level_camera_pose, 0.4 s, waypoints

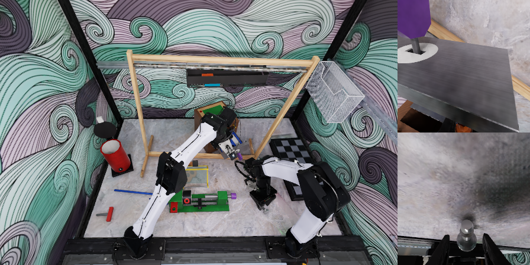R 293 861 296, 17 93 -32, 88 0 47, 36. L 116 736 558, 21 92 33, -84 35 -41, 18. Camera 888, 0 76 65, 100 0 0
R573715324517593468588500547036 L529684390521592533416535459018

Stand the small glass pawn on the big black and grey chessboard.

R574719324516594469588500547036 L529684388520592533415533459012
